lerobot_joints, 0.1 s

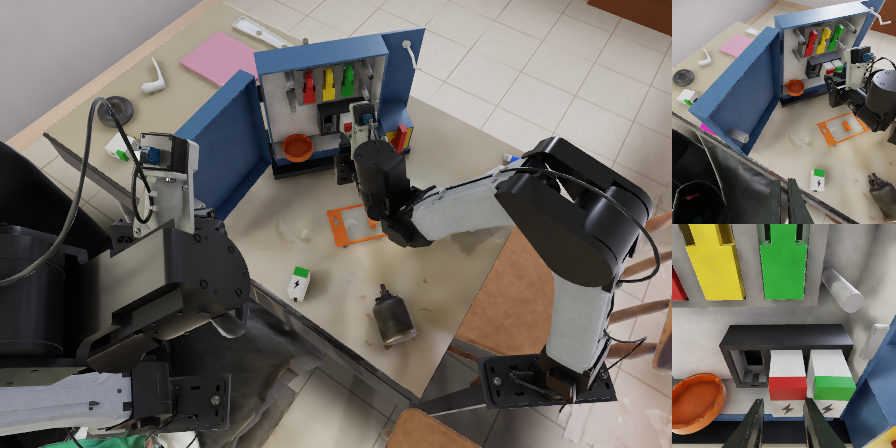R joints 44 116 55 46 32 9, 432 -19 104, 96 18 -23, 18 -98 -1, 30. L joints -78 54 73 -80 -50 -55, 161 175 302, 81 -15 -57, -17 -99 2, 7. Camera -60 53 693, 46 -5 -88, -6 -100 2
{"right_j1.pos": 44.0, "right_j2.pos": 116.5, "right_j3.pos": 54.6, "right_j4.pos": 45.9, "right_j5.pos": 32.3, "right_j6.pos": 8.8, "right_grip.pos": 33, "left_j1.pos": -78.1, "left_j2.pos": 53.8, "left_j3.pos": 72.6, "left_j4.pos": -79.7, "left_j5.pos": -49.6, "left_j6.pos": -54.9, "left_grip.pos": 8}

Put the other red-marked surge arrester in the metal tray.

{"right_j1.pos": 43.5, "right_j2.pos": 117.1, "right_j3.pos": 55.6, "right_j4.pos": 45.5, "right_j5.pos": 31.8, "right_j6.pos": 8.4, "right_grip.pos": 32, "left_j1.pos": -78.1, "left_j2.pos": 53.8, "left_j3.pos": 72.6, "left_j4.pos": -79.7, "left_j5.pos": -49.6, "left_j6.pos": -54.9, "left_grip.pos": 7}
